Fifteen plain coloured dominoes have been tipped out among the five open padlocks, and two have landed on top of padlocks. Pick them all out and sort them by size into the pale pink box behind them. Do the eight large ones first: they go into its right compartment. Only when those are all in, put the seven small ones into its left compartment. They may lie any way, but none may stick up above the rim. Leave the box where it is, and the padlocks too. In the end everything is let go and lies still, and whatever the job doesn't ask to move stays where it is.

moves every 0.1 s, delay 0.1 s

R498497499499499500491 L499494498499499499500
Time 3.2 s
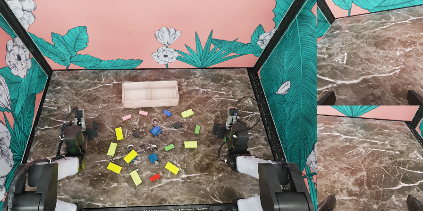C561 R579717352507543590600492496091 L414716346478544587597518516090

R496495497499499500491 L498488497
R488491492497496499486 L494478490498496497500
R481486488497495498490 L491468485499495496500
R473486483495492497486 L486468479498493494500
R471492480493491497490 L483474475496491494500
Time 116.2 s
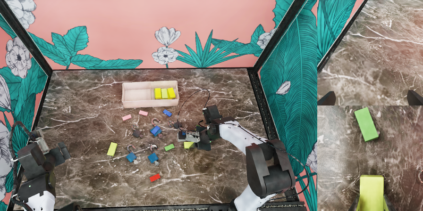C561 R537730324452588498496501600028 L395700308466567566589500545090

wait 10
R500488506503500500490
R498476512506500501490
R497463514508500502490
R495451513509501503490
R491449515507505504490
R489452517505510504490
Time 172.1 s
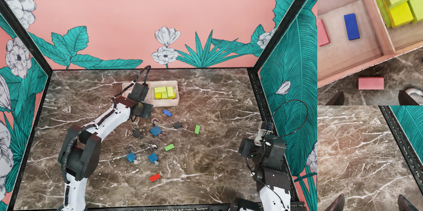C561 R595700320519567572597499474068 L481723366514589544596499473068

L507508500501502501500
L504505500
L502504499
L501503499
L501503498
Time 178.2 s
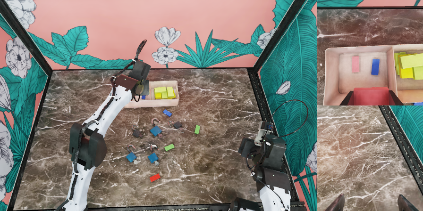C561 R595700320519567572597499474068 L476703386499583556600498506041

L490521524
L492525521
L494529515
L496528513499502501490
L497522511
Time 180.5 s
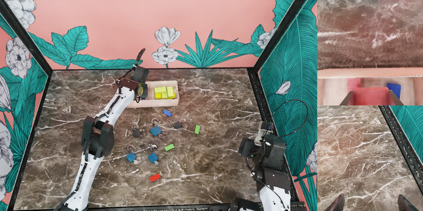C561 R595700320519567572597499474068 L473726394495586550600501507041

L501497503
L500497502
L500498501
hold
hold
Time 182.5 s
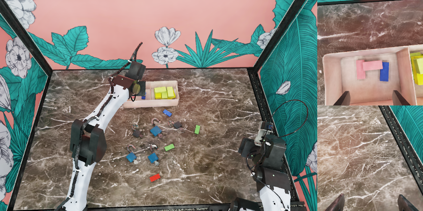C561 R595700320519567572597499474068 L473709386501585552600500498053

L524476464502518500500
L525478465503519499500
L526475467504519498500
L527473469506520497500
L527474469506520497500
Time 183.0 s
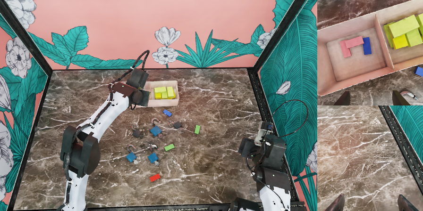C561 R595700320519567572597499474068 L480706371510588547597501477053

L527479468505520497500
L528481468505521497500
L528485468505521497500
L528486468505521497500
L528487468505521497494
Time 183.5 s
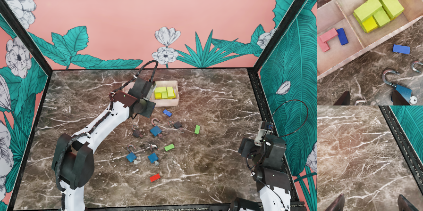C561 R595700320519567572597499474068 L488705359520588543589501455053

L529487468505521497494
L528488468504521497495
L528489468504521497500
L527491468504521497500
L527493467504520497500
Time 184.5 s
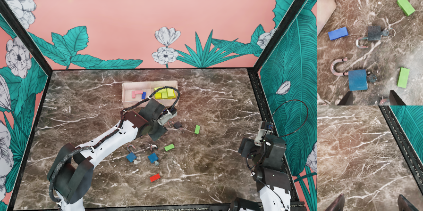C561 R595700320519567572597499474068 L505712334536589527558501419045

L526504468502516496500
L524508471501514497500
L521508476501512497500
L518508481501510497500
L514509484500508498500
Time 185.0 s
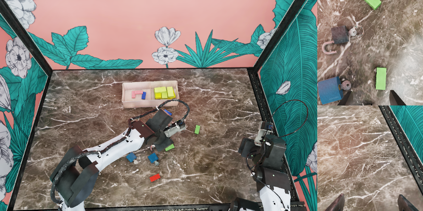C561 R595700320519567572597499474068 L511717325540589522546501411045

L510512489500506498500
L508514492500504498500
L506516493499503499500
L506516493499503499500
L507513494499503499500
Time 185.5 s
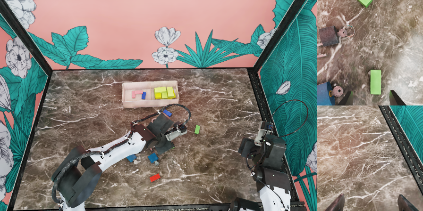C561 R595700320519567572597499474068 L513720324541589521543501410045

L506513494499503499500
L506513494499503499500
L506511493499503499500
L505508493499503499500
L505506493499503499500
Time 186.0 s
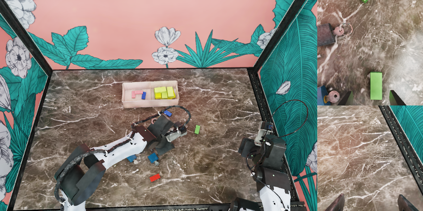C561 R595700320519567572597499474068 L513724324541589520542501409045

L505505493499503499500
L505505493
L504505493
L504505494
L503503495
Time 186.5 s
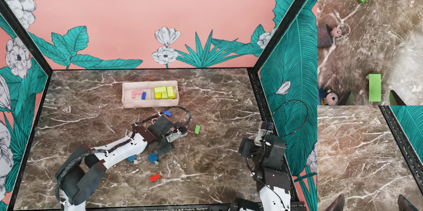C561 R595700320519567572597499474068 L514724323542589519541500409045

L502501497
hold
hold
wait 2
L500504500
L500508500
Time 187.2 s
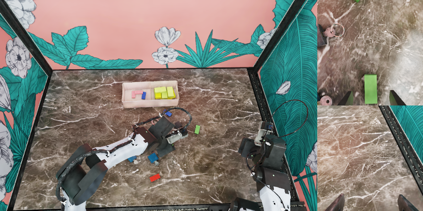C561 R595700320519567572597499474068 L514725322543589518540500408045

L500511500
L500509501
L500508501
L501507501
L501509501
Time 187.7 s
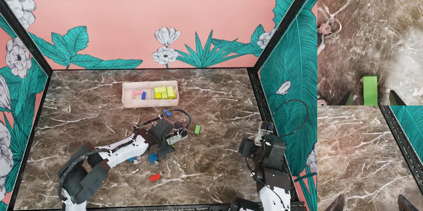C561 R595700320519567572597499474069 L514728322543589518540499408045

L500510501
L500508501
L501504501
L501501502
hold
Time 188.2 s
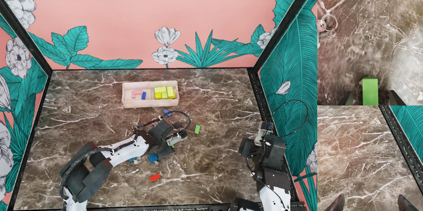C561 R595700320519567572597499474069 L514731322543589518540499408045

hold
hold
L500501501500500500462
L500501500500500500462
L500500501500500500483
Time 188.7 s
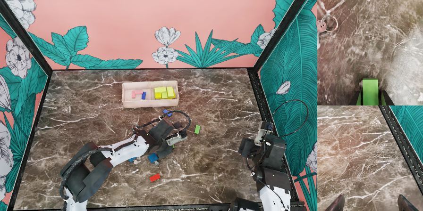C561 R595700320519567572597499474069 L514731322543589518540500408017

L500500501500500500491
L500500500500500500491
L500500500500500500491
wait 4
L503487503502500498490
L506474506503500497490
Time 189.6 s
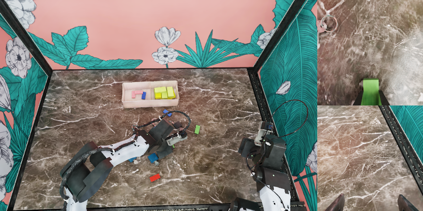C561 R595700320519567572597499474069 L514731322543589518540500408017

L509458508505499495490
L511442510506499493490
L503429516506499493490
L494421520506499495490
L484429525504499497490
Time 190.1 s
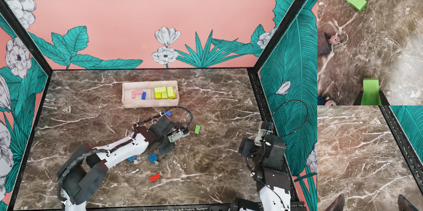C561 R595700320519567572597499474069 L517721324545587520540501408017

L475442528
L470462526
L471473523499500502490
L475480521498501502490
L478482524498502502490
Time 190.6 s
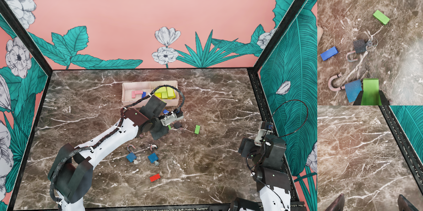C561 R595700320519567572597499474069 L507705337546586524542503409017

L478486525498502502490
L476490525498502502490
L475489524498501502490
L476486525
L476486526
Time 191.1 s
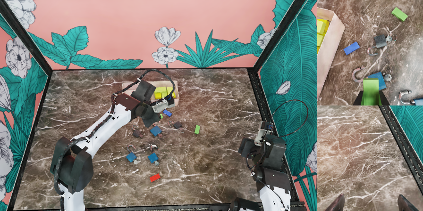C561 R595700320519567572597499474069 L499701348544587523542503409017

L476488526499499500490
L476490525499494500490
L476491525498488500490
L477491526498483499490
L476491529499479499490
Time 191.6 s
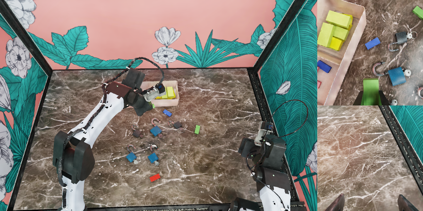C561 R595700320519567572597499474069 L490699359543587526549502413017

L474493532499474500490
L473494534500471500490
L474495536500470500490
L474496536501469499490
L474496537501468499490
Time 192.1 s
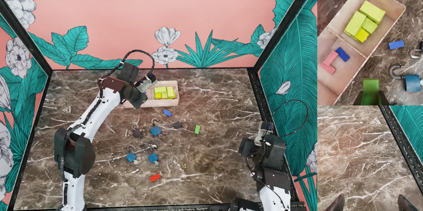C561 R595700320519567572597499474069 L483700368535587534570500428017

L474497536502467499490
L474498537502467499490
L474499536502467499490
L473502536503467500490
L472505535502467500490
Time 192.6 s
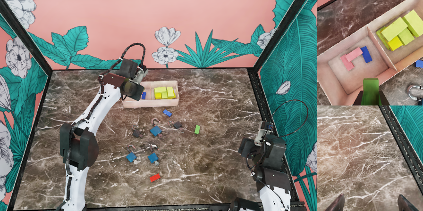C561 R595700320519567572597499474069 L475704381520588544591499460017

L473510533502467500490
L474513531502468500490
L477519525501470500490
L480520521501473500490
L483512515501479501490
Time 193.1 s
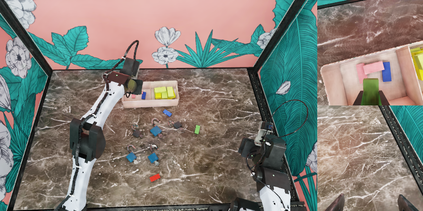C561 R595700320519567572597499474069 L471712390507588548599498488017

L485508509501485501490
L487505505501489502490
L489504503501492502490
L490508503501493502490
L491511502500494502490
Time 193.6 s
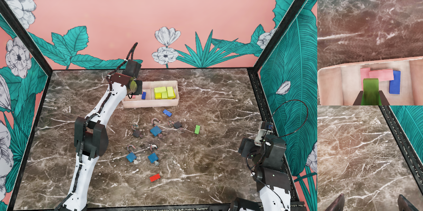C561 R595700320519567572597499474069 L469718392502588547600498501017

L491512501500495503490
L491511502500495503490
L491510502500495503490
L492510502500495503490
L492508501500496503490
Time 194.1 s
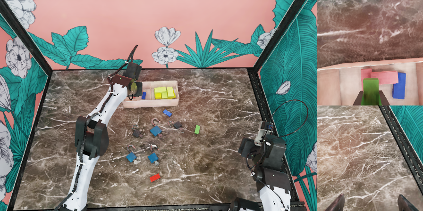C561 R595700320519567572597499474069 L469722392500589546600498503017

L492505501500496502490
L492503501501496502490
L493501501501496502490
L493501501501497502490
L493497502501497502490
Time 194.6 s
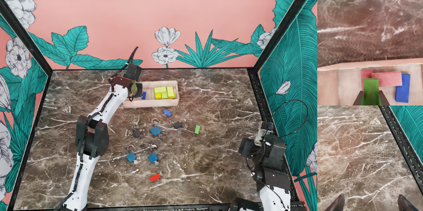C561 R595700320519567572597499474069 L468724392500589545600499503017

L494498502501497502490
L495498501
L496498501
L498498500
L498498500
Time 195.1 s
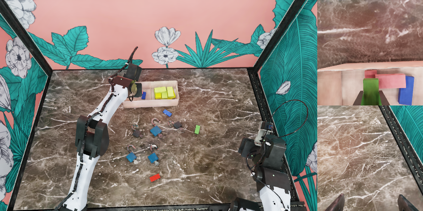C561 R595700320519567572597499474069 L467724392497589546600500506017

hold
hold
hold
hold
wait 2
L500498501
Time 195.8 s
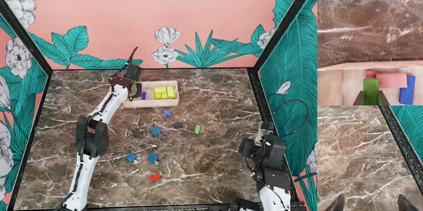C561 R595700320519567572597499475069 L467724392496589546600501506017

L500498501
L501498501
L501498501
L501498501
L501498501
L501498501
L501498501
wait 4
L501500500500500500514
L501500500500500500512
L501500500500500500509
hold
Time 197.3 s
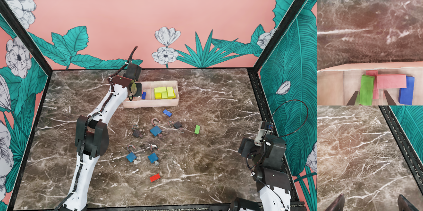C561 R595700320519567572597499475069 L467723392497589546600501506029

hold
hold
L501489498501500499500
L503475496503501499500
L504462491503501499500
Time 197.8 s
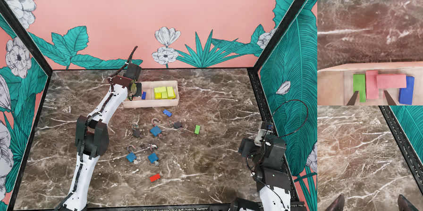C561 R595700320519567572597499475069 L467723392497589546600501506029

L506449485504502498500
L511442478505502498500
L516442473506503498500
L525455470505504498500
L529470470503504499500
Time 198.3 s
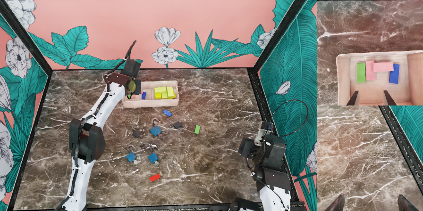C561 R595700320519567572597499475069 L470707386499586550600499504029

L529482472502504500500
L528487474503503500500
L527487475504502500500
L528483478506502499500
L530480480507502498500
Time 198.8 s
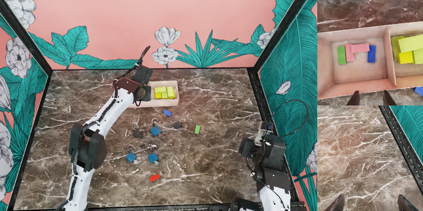C561 R595700320519567572597499475069 L481707377501587549600500498029

L531480481508503498500
L531483481507503498500
L531486481507503498500
L531487481507503497508
L530488481507503497508
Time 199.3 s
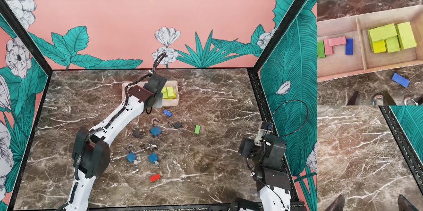C561 R595700320519567572597499475069 L495706369505585552600499491032

L530488482507503497508
L531488483508502497500
L531493483507502498506
L532497482506503499505
L532503483505503499500
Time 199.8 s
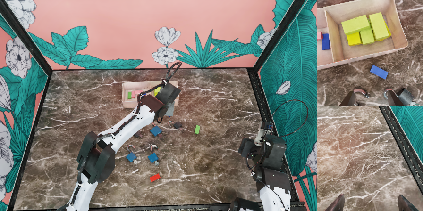C561 R595700320519567572597499475069 L508706362510583555599499485044

L532510484504503500500
L533511486505503499500
L535511487505503499500
L537509488506502499500
L538504489506502498500
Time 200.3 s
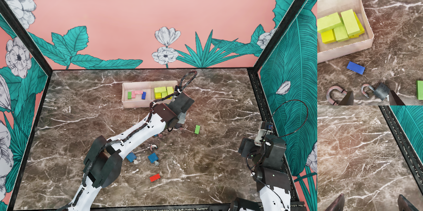C561 R595700320519567572597499475069 L521708355514581557598499478044

L538503489506502497500
L536505488506502498500
L535508488505502498500
L535512487505502499500
L535513487504502499500
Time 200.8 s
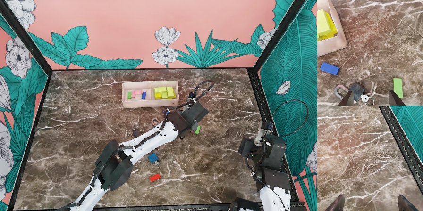C561 R595700320519567572597499475069 L536710350519578560596498473044

L534513487504502499500
L534514488504501499500
L530516489504501500500
L521514492503500501500
L512518496
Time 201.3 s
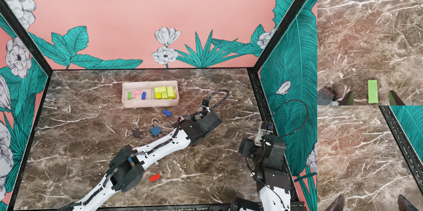C561 R595700320519567572597499475069 L549715346523575562595497469044

L507519500
L506519503
L505518502
L501515500
L499512500501499502500
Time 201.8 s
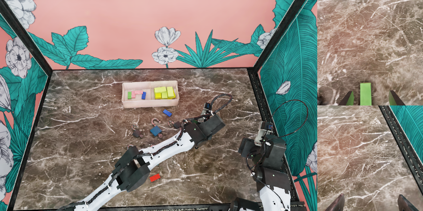C561 R595700320519567572597499475069 L551720347521576562595498469044

L497512499
L495514499500499503500
L494516499500499503500
L494514499500499503500
L494514499500499503500
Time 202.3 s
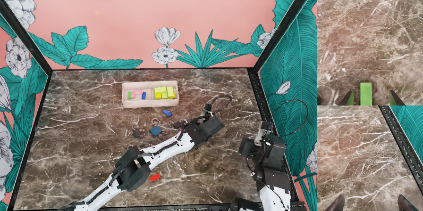C561 R595700320519567572597499475069 L550722346521576561595499469044

L496511499
L497508499
L497508499
L497508499
L497508499
L498505500
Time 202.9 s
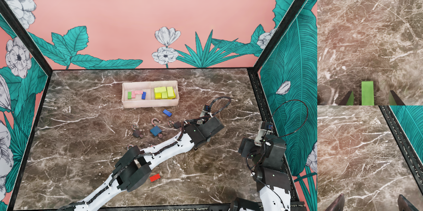C561 R595700320519567572597499475069 L549725346519577561595500469044

hold
hold
hold
hold
hold
